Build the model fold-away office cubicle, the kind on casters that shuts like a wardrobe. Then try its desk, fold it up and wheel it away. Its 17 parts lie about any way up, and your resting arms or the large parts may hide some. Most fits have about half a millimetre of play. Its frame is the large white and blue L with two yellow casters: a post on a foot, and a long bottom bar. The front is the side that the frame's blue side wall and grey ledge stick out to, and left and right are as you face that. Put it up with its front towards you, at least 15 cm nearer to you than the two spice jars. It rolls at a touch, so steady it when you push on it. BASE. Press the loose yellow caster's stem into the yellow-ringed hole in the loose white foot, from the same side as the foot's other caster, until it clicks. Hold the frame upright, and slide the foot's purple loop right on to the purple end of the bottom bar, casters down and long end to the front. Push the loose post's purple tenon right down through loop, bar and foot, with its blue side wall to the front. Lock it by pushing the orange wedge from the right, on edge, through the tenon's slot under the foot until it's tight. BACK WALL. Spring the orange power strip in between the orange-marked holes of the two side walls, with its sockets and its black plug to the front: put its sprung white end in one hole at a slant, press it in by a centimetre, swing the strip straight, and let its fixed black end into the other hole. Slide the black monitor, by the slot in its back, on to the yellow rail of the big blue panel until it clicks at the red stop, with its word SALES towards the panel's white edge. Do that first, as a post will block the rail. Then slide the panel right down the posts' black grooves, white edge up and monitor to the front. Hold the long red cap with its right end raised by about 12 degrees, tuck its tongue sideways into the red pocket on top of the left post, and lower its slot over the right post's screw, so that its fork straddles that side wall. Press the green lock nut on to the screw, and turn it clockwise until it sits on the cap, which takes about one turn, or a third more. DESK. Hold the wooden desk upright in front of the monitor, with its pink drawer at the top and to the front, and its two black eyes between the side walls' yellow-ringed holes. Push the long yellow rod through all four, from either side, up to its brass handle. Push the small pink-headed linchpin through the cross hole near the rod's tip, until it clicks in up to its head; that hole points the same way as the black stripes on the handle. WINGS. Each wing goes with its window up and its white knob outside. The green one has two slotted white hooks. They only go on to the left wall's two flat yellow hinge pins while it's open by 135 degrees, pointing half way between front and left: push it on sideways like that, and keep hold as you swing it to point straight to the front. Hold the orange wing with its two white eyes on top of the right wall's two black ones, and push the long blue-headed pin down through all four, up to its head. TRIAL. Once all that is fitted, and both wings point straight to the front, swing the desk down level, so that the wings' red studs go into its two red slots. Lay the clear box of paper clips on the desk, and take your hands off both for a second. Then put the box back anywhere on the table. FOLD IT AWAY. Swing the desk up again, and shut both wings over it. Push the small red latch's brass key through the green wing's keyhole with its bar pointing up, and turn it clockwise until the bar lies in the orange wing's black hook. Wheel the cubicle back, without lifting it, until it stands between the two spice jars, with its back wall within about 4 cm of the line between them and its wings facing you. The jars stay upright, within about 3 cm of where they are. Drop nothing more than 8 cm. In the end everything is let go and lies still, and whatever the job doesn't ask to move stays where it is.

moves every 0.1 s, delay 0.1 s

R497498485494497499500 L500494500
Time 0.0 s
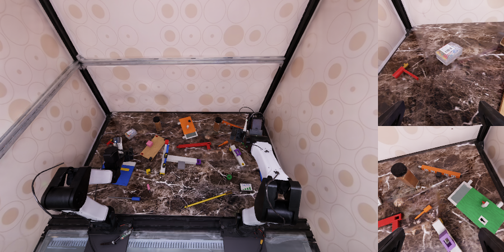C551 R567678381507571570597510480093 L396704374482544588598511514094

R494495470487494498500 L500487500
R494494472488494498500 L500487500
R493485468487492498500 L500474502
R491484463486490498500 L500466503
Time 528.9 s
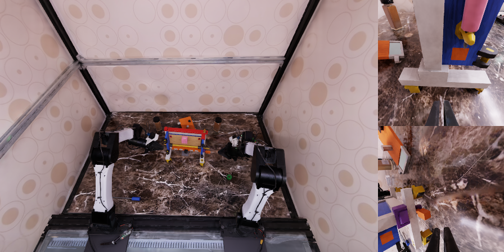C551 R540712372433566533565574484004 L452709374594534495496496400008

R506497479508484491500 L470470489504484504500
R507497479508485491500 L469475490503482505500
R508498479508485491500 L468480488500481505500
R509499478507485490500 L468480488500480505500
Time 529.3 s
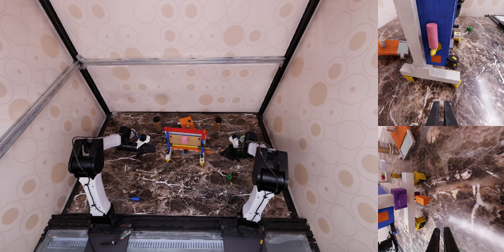C551 R542710368433568531571570501004 L444699366592537510512498401008

R509501476507485490500 L467479488500480504500
R509502476506485490500 L469481488500481504500
R509502475506485490500 L468482487500480504500
R508503473506485489500 L468483485499480504500
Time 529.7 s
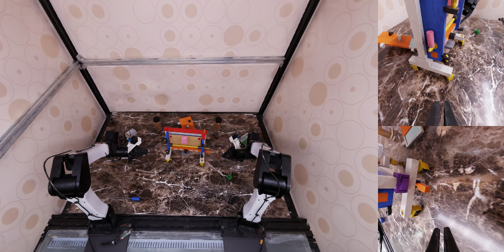C551 R545708364434570529575563518004 L435691359588540527530498405008

R508504474505485490500 L469484485498481504500
R508504472505485490500 L468483485498481504500
R508505471504485490500 L468485482497480504500
R507506471503486490500 L470489480495481503500
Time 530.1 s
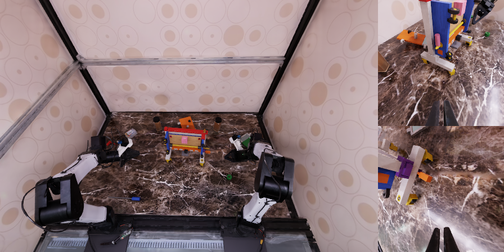C551 R548706360437573528577553535004 L427684352580542544547501412008

R507505470503485490500 L471489478495481503500
R508505469504484490500 L470489476494480503500
R507506470503485491500 L472491476493481502500
R507506470503485491500 L472489475493481502500
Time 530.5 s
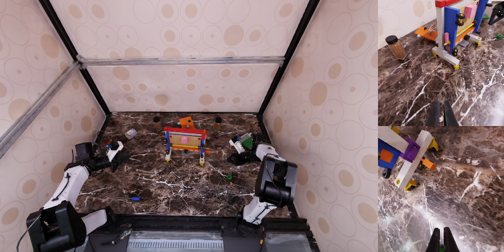C551 R550705355440576526576542550004 L418677345568544558563504423008

R506506470503485490500 L472490473493481502500
R506506470502486491500 L473490474493482501500
R507505468503484490500 L482493483494488501500
R509504466505482489500 L491497493496495501500
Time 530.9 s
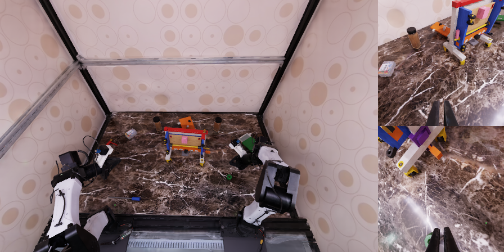C551 R553704351444579526571530564004 L411673337556546568577501436008

R510504463506480488500 L495499499497498501500
R509504462506479488500 L494499501
R505506468502483491500 L493498503500499503500
R503508470500485492500 L493498504500499503500
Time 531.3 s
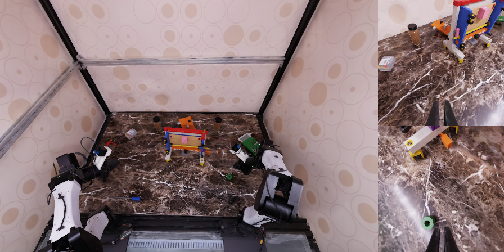C551 R557702344449582527561513578004 L412673335557548567577499436008

R503508471499486493500 L494497504501499503500
R503508471499487493500 L495498503
R502507474499490494500 L497499501
R499510476498491495500 L498499501
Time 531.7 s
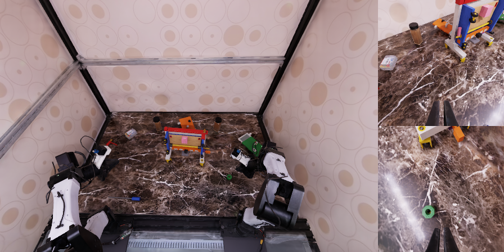C551 R558701341452584526552503585004 L410673336556549567577499436008

R498514477497492496500 L499498501
R497516478497492496500
R497517479497492496500
R498514483498494496500
